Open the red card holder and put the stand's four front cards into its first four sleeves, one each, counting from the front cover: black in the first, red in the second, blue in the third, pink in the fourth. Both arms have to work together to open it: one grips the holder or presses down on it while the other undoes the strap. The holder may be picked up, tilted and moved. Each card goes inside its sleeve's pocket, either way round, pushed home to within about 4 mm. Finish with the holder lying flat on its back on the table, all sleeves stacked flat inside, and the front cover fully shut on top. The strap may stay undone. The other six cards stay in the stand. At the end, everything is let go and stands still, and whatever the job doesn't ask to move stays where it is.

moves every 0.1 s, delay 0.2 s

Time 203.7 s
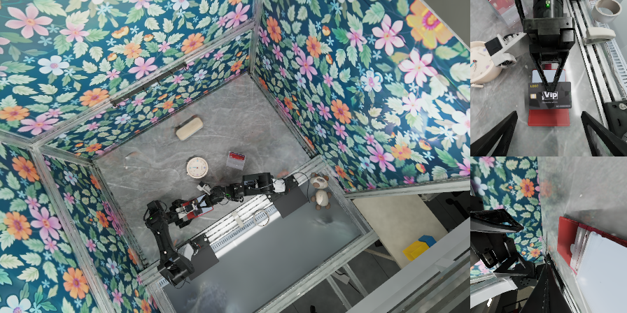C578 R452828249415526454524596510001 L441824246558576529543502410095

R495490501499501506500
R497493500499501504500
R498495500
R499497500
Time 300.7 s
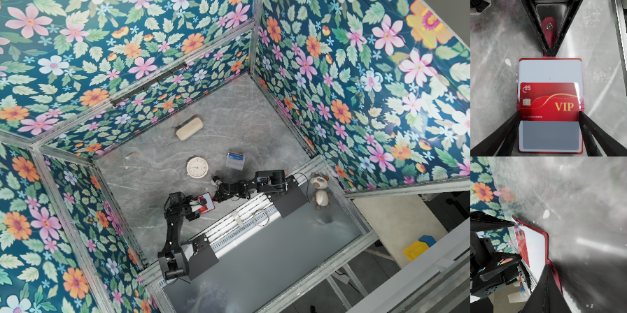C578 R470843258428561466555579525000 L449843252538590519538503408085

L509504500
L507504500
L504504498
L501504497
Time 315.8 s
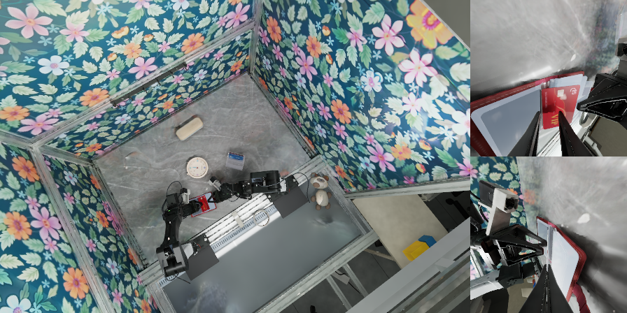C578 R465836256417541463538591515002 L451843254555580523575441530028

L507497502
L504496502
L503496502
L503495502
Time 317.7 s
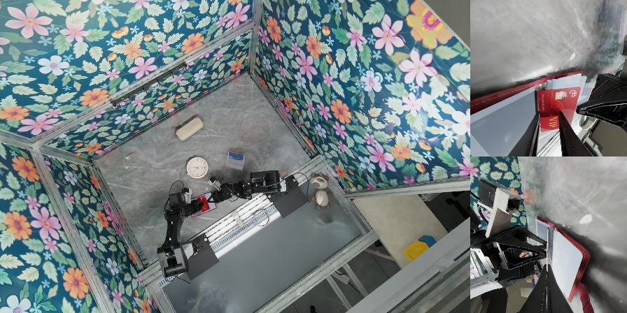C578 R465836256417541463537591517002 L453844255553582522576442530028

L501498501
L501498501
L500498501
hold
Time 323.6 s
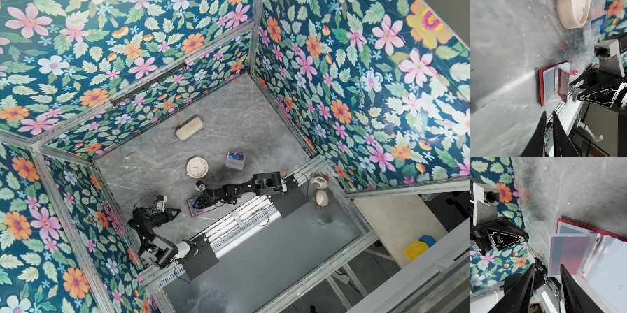C578 R448827249425555464551583522040 L425830246569566531563425520011

R487505496 L504500497498500498500
R488506496
R488506496
R488505496
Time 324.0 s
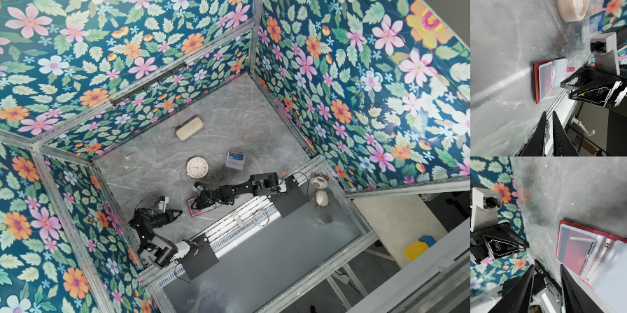C578 R445828248425556465552583522040 L428829244572563529559422523011

R489503496
R491502497
R493501498
R494501499
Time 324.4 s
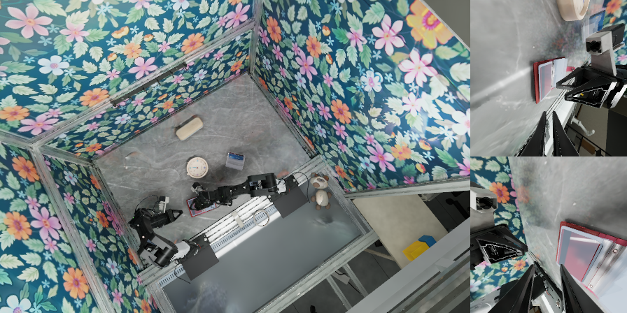C578 R443829247425556465552583522040 L428829244572563528559422523011

R495502499
R495502499
R496501499
R496498499
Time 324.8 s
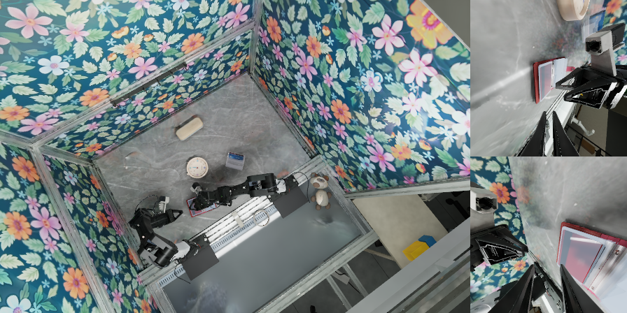C578 R443829247425556465552583521040 L428829244572563528559422523011

R497496500
R497496500
R498498500
hold
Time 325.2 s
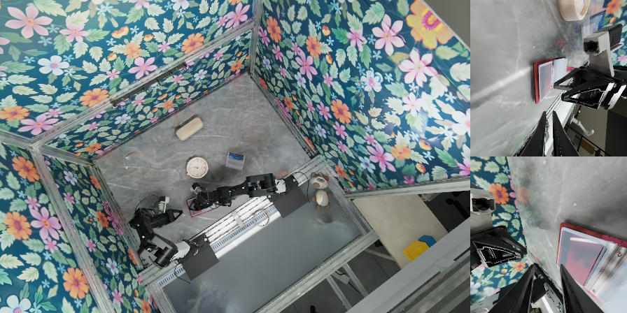C578 R442830247425556466552583521040 L428829244572563528558422524011

hold
hold
hold
hold
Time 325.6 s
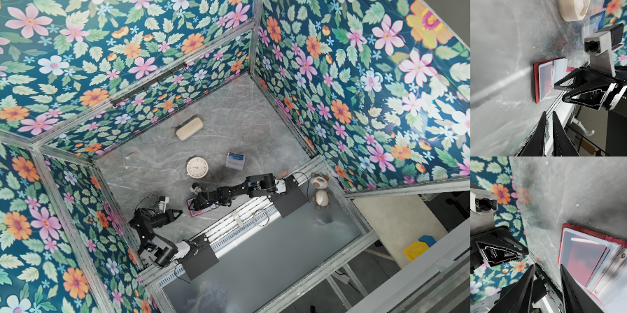C578 R442829247424555466552583521040 L428829244572563529559423523011

hold
R511491504 L510500510505500503509
R522481509 L521499519510500507509
R529477511 L526498524512500508505
R534474521503496498500 L523496529514497508510
R533478530506492496500 L519498533515495507510
R536488537508488492500 L520499534515495507506
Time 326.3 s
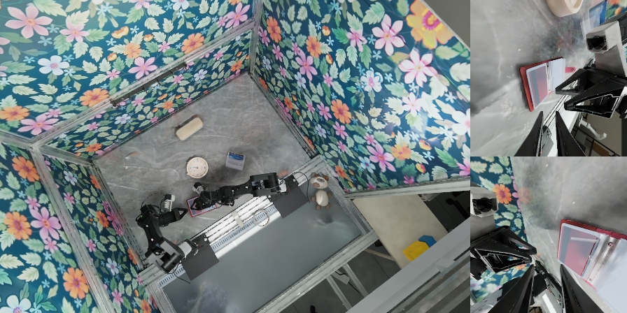C578 R446825248424555466551583521040 L435829247568567530566427515021

R534500526507488491500 L513498529512495504500
R538504521507485490496 L511496532513495505510
R541503520507483489500 L513496534514495505510
R544499525507482489500 L519496535516496507506
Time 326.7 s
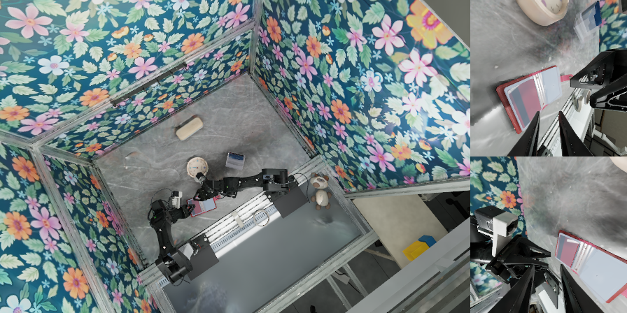C578 R451819260426559467551581528039 L443830253562569537572431507031

R536495521506485492500 L512495530513496506500
R534492519506484493500 L507494534514494507510
R536492519506483493500 L508495536514494509510
R541492524506481492500 L515496537516495511505
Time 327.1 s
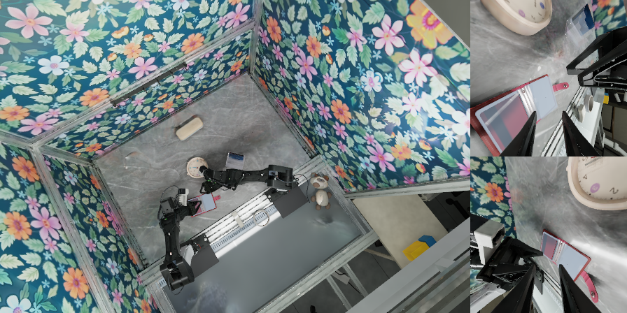C578 R459820270435567464555574539037 L451829258559568544575434500041

R535492519504485493500 L509494533515495509500
R537493517504484493495 L506491537517493509510
R540494516504482492495 L507490540518493510510
R543494521505481491500 L515489542520495511506
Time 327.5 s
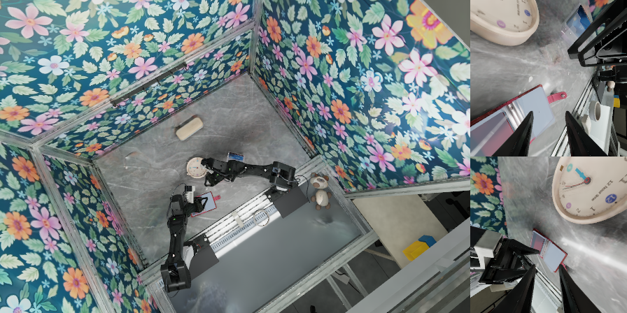C578 R465819279443574463554567551036 L458831263555568549580440494050

R537494516503485492500 L510489537517495509500
R539497514502484491500 L508489539518493509510
R542502515502483489500 L509488540519493509510
R544502519502482488500 L515488542521494510505
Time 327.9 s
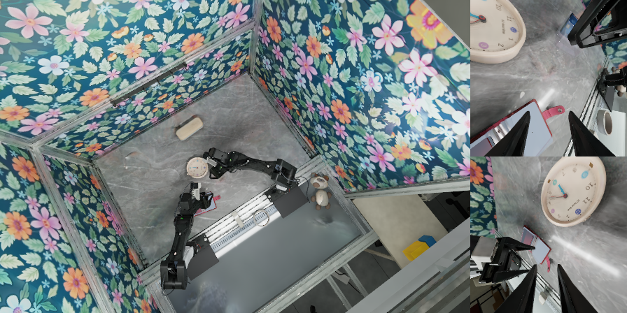C578 R472816289451579464551560562032 L464830270549567555585448488060

R538504514500485489500 L510487537518494508500
R541506512501485488500 L510484539519494508500
R543506514501484487500 L512481541521494508500
R546505522503484487500 L518479545523495509500
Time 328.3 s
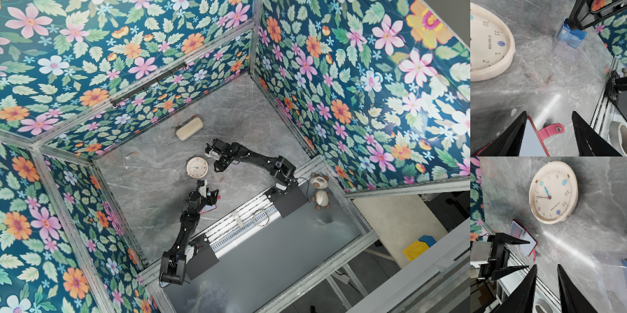C578 R479816298459584464546552572032 L470832275543566561589457483067

R540504517501487488500 L515475542522495506500
R542506514501486488500 L515470546524494505500
R543507515502485487500 L516468548525494506500
R545507520502484486500 L522470550526495507500
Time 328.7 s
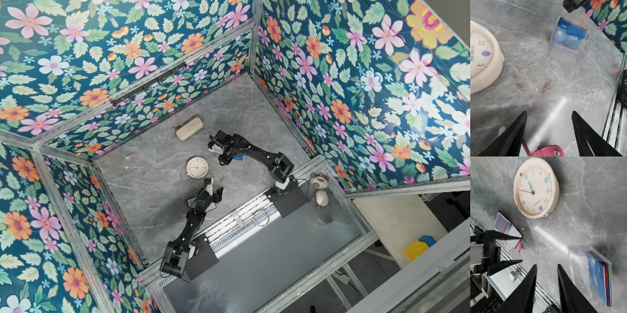C578 R486816308468589467541544580032 L476835280538565566592467480067

R540506514501487487500 L517470543523496506500
R541506513500487487500 L516469543524495506500
R543507514500486487500 L518468543525495506500
R545508519501485486500 L524470546526496507500
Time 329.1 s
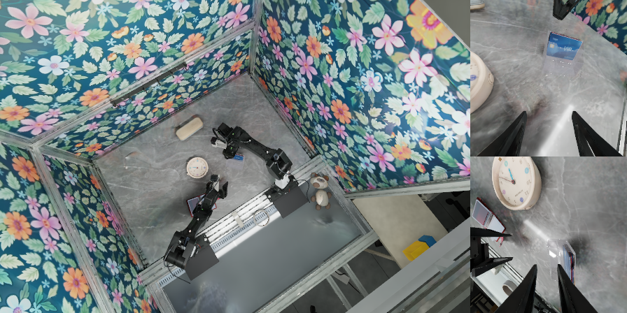C578 R493818317478593472534534587032 L483834287533560573594477476067

R540507513499488488500 L518471539522497505500
R531509499497491490495 L519469542524496506500
R522508488494494492495 L521468542525496507500
R518509484493496493500 L525470543525496507500
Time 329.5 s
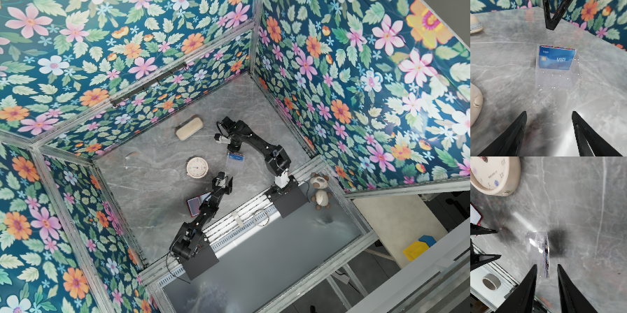C578 R501820327486596477527526593031 L490834294529554579596488473067

R517509483492498493500 L517472533521496505500
R517511483492498493500 L508476532518495501500
R517512482491499493500 L504479531515495499500
R517513482491499493500 L505484531513496498500
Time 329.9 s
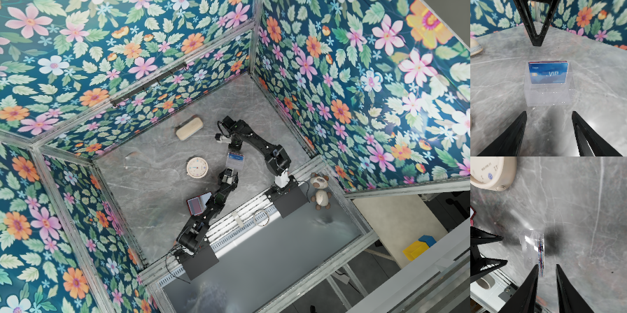C578 R502821328488597479524524594028 L497833301526547584596499471067

R516513482491499493500 L504485527511496498500
R516511482492499493500 L503483525511497497500
R516510482492499493500 L503482523511497497500
R516509481492499493500 L504482522511497497500
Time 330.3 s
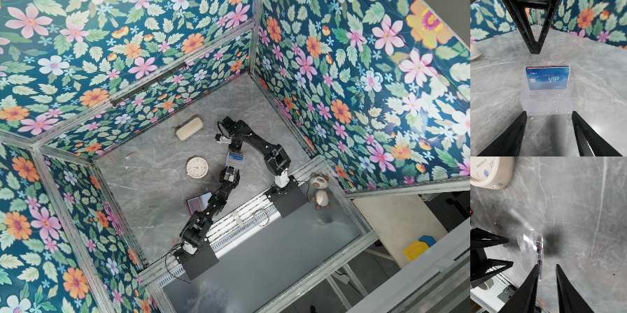C578 R502823328488597479524524594028 L499835305525545586596501472067

R516507481491499493500 L504483521510497497500
R516507481491499494500 L505483521510497497500
R517507481491499493500 L505483520510497497500
R516506481491499493500 L504483518510497497500
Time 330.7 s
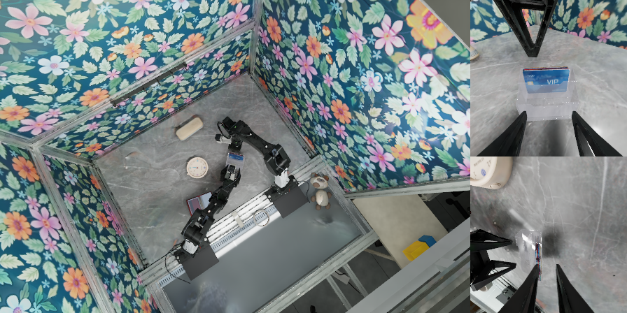C578 R502823328488597479524523594028 L500836307525545586596502471067

R515504483492500494500 L501482517510496497500
R512502486493500496500 L500481516510496497500
R508501489495500497500 L500479516510496496500
R504499494497500499500 L500479516510496496500
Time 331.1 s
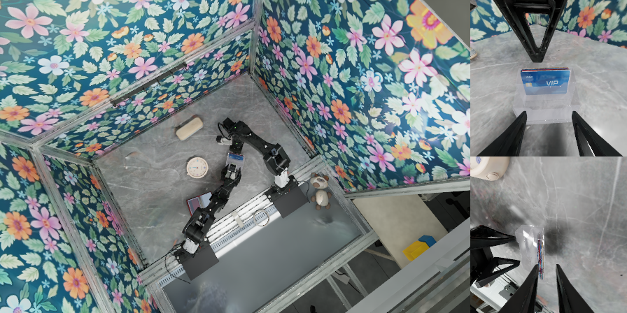C578 R504825326492597475524526593028 L500837308525545586596502472067

R501498497 L500479516510497496500
R499498498 L501481514510497497500
R499498499 L501485509508498497500
R499498500 L500489506505499498500
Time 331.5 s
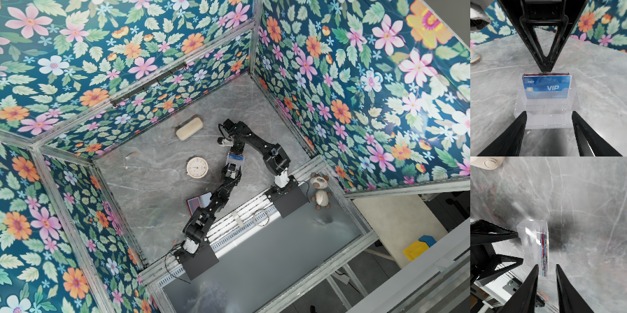C578 R506825324495596472525528593028 L501835310524542588596502473067

L500493503503500499500
L501496501
hold
hold
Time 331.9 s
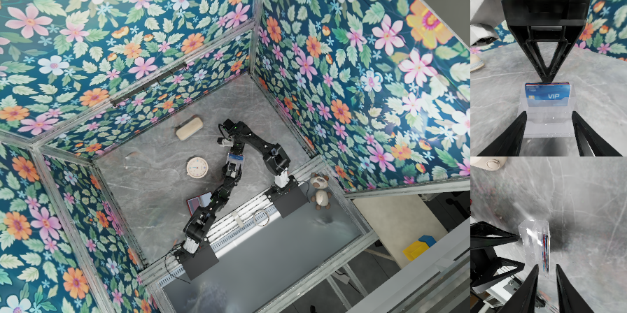C578 R506825323495596471525529592028 L501832312523536590597501474067

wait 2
R499502500
R499506499
R498511498
R496515498
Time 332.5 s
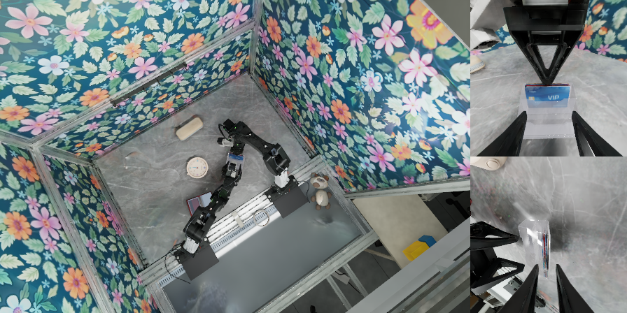C578 R506825323495596471525529592028 L501831312524536590597501474067

R494516498 L500501500
R492517498 L500501501
R492512500502501502500
R491511501502501502500 L500502501
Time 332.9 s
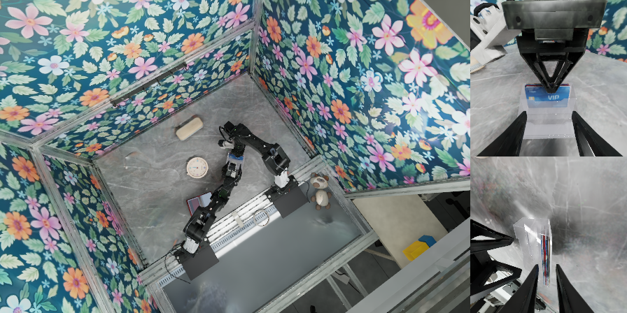C578 R507830321496595470525530592028 L501831312524536590597501474067

R492512501502501502500 L500502501
R493511501 L501503501
R494511500 L501503501
R493511501 L501504501
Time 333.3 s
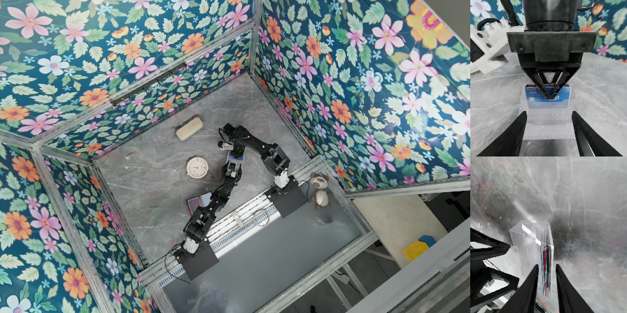C578 R506833320495596471524530593028 L501831312523535591597501474067

R494513499 L501505500
R495512499 L500506500
R496509501 L500507500
R496507504 L500507501
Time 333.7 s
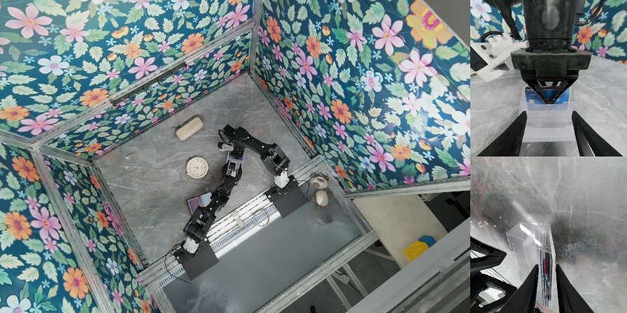C578 R506835320495596471524529593028 L501830313524535591597501474067

R496507505 L500506500
R497507506 L500503500
R497507505
R497506504
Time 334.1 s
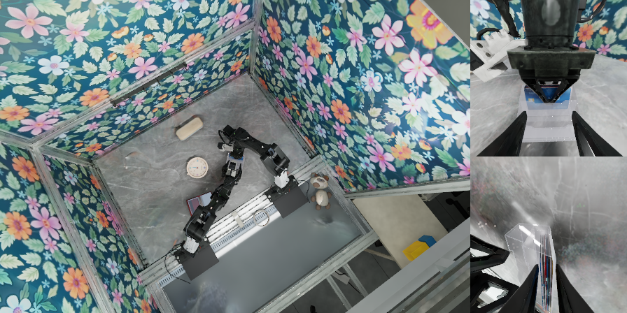C578 R505835320494596472523529593028 L501832313524536590597501474067

R496505504
R496505504
R496505504
R497504504
R497502504
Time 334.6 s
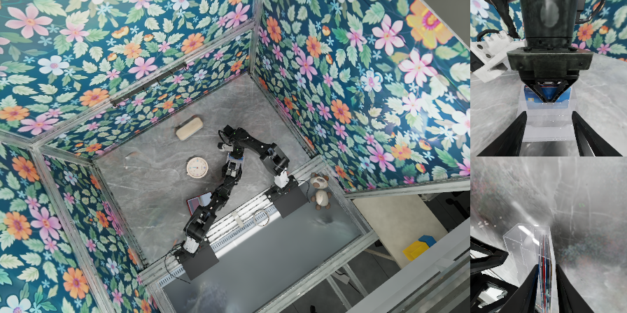C578 R505836320495596471524529593028 L501832313524536590597501474067

R497500504
R498499503
R498499502
hold
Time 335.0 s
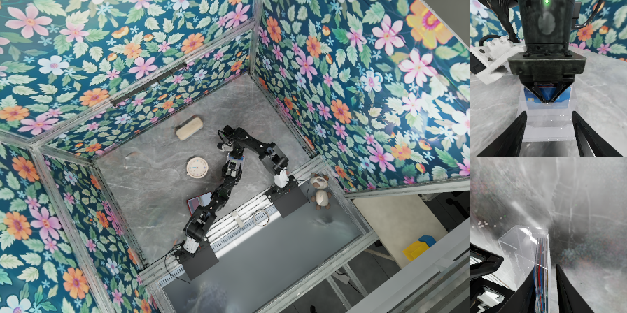C578 R505837320495596471524529593028 L501832313524536590597501474067

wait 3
L500504500
L500508500
L500509500
L501507501
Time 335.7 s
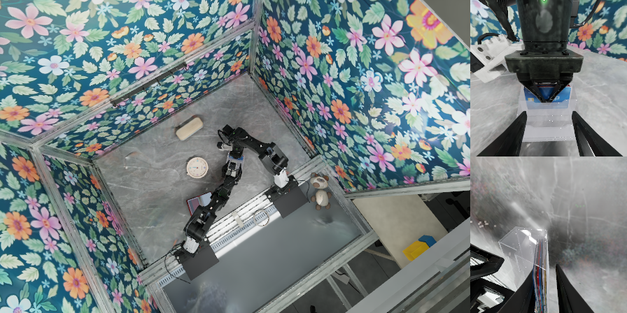C578 R504837321494596472524529593028 L501833313524537590597502474067

R502500504 L501504501
R503500507 L500506500
R503498507 L500506499
R503497504 L499506499
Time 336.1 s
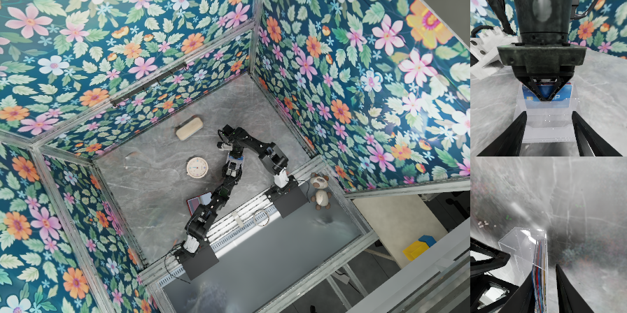C578 R504837321494596472525529593028 L502834313524536590596502474067

R503494503 L499506498
R504491503 L499506498
R505490504 L499506498
R505489504 L499506498
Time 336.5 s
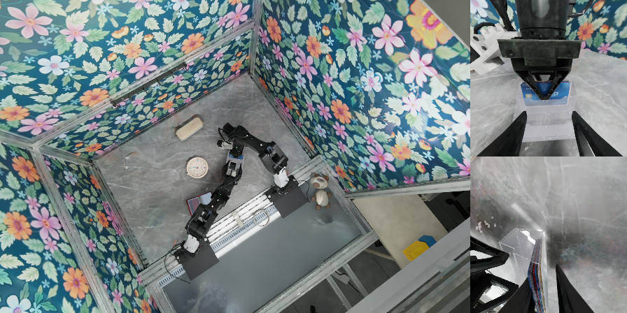C578 R504836323493596471525529592028 L502834314524535590596502474067

R505488504 L499506498
R505487504 L499506498
R506487503 L499506497
R507488502 L499506497
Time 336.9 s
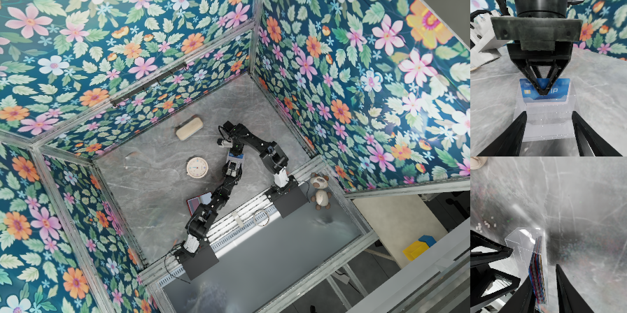C578 R504833324493596471525530592028 L502834314524535591596502474067

R507489502 L499506497
R506490501 L499506497
R505492500501498499495 L499506497
R504494498501498499495 L499506497
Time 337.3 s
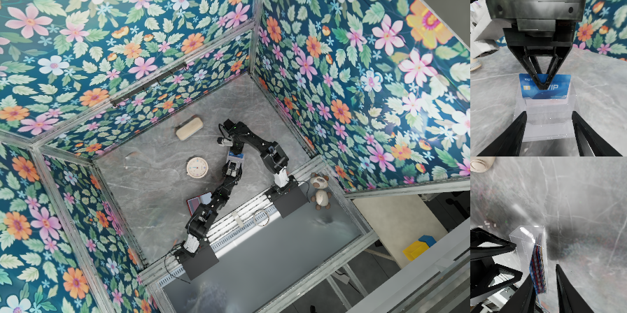C578 R505830325493595471526530592028 L502834314524534591596501474067

R503495495501498499492 L498506497
R502495494502498499492 L498505497
R501495493500498500492 L499506498
R502495494497499501492 L499505498
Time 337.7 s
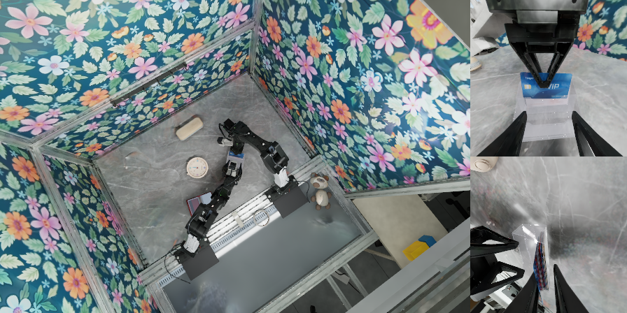C578 R505830324493595469526532591019 L502834314524534591596501474067

R503495495498499501494 L499505498
R502496496499499501495 L499505498
R501496496499499501495 L499506498
R501496496499499501495 L499505498
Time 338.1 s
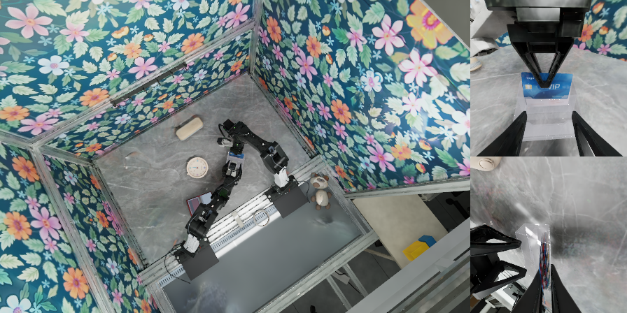C578 R505829324493594468525533591012 L502834314524534591597501474067

R501496496499499501506 L499505498
R501496496 L499505498
R501496496 L500505498
R501496496 L500505498
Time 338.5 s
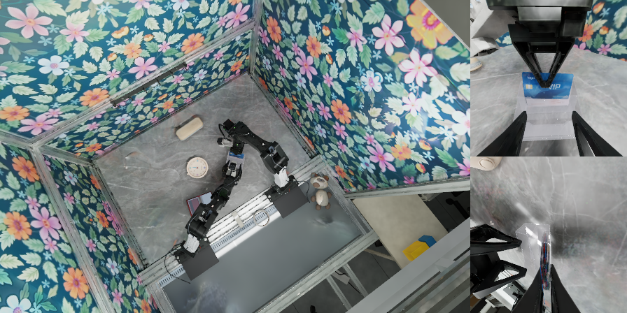C578 R505829324493594468525533591011 L502834314524534591597501474067

R501496496 L499505498
R501496496 L499505499
R501497497 L499505499
R501497497 L500505498
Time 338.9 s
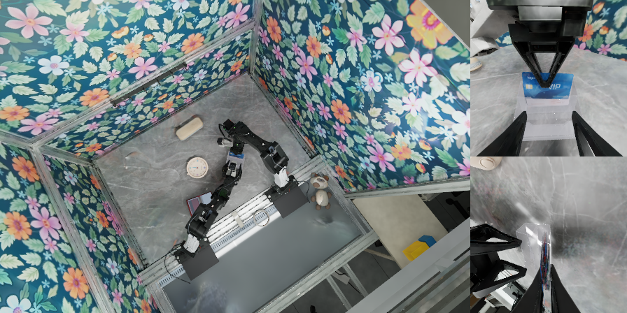C578 R505829323493594468524533591011 L502834314524534591597501474067

R501497497 L500505498
R501497497 L500505498
R501497497 L499505499
R501498498 L499505499
R500498498 L499505498
R500498498 L500505498
R500498498 L500505498
R500498498 L500505498
R500498498 L499504499
R500498498 L499504499
R500499498 L500504499
L500504499
L499504499
L499504499
L500502499
L499499499
L499497499
L500495500
L500492500
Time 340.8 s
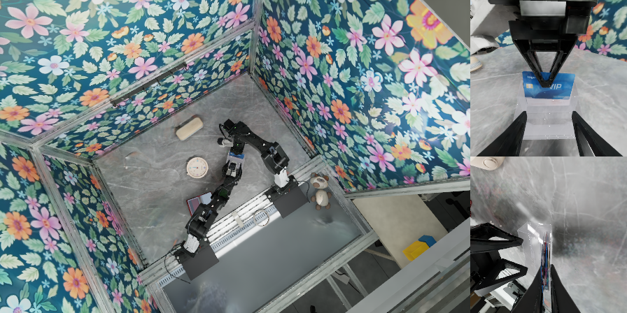C578 R505829323493594467524533591011 L502834314524534591597501474067

L500488500
R501502502 L500485500
R501502503 L500482501
R501503504 L501480507506499498515
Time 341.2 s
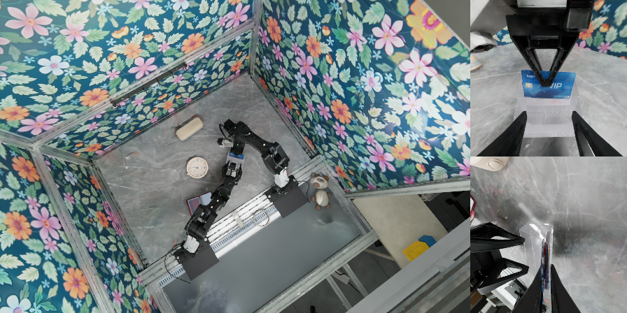C578 R505828322492594466524535590011 L501834313524537590596502474067

R501503504502499498500 L503478512511499496515
R501503505503499498500 L504476517516499495522
R501503505503500498500 L505474521519499494514
R501503506503500499500 L505473520518499495508
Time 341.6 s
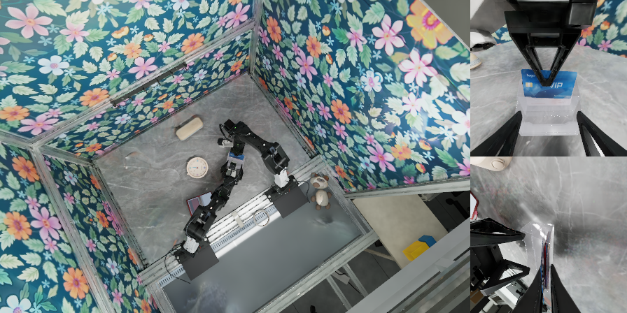C578 R505828322492593465524536590011 L501834313524537590596502473084

R500502503 L503474520516498496500
R500502502 L501473520514498496500
R500502502 L501473520513498496500
L501472521513498495500
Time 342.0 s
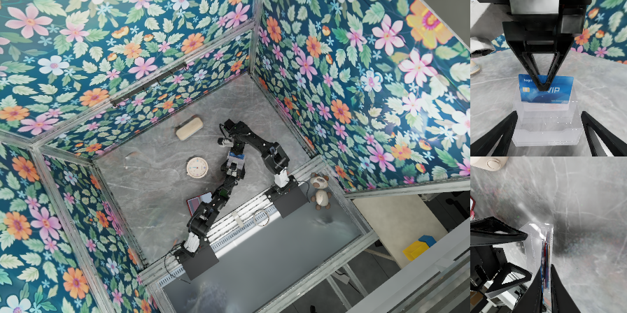C578 R505828323492594466525535591011 L503834315526529592596502472095

L500472521513498495500
L500472521513498495500
L498473518512498495500
L497473516511498495500
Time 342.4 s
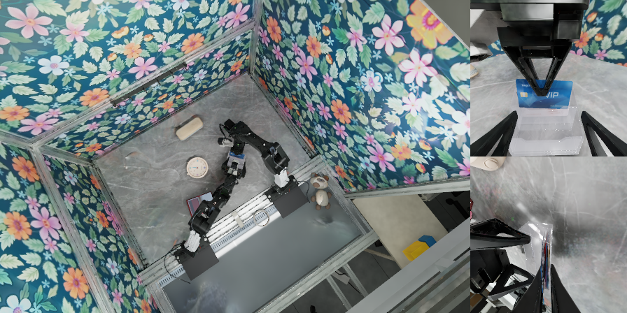C578 R505828323492594467525533591011 L504833317526526593596503472095

L497474514510498496500
L497474514510498496500
L497474514510498496500
L497474514510498496500
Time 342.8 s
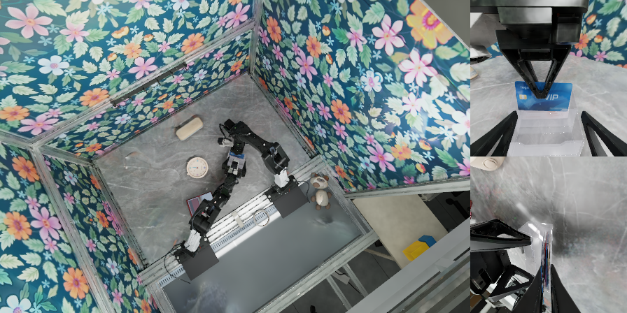C578 R505828323492594468525533591011 L505833318526525593596503472095

L496474513510498496500
R500500497 L497475510509498496500
R501500496 L498475508509498496500
R501500495 L500476507508498496500
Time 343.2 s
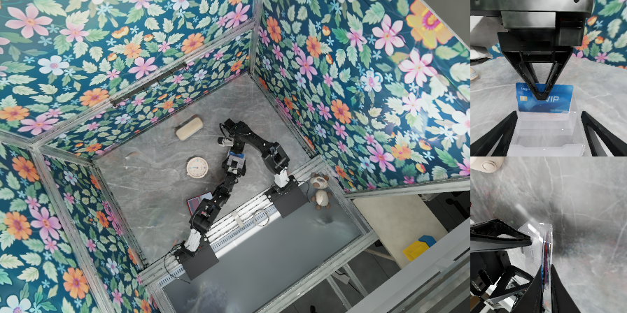C578 R505828324492595469525532591011 L504833319526524594596502473095

R501500495 L501477506508499497500
R501500495 L501478506507499497500
R501500495 L502478505507499497500
R501500495 L502480504507499497500
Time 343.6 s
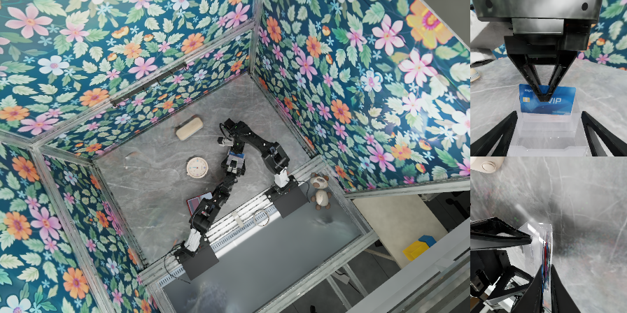C578 R505829324492595469525532591011 L503832320525522594596502474095

R501500495 L502480504506500497500
R501500495 L503482503506500497500
R501500495 L502484502505500497500
R501500495 L502485502505500497500
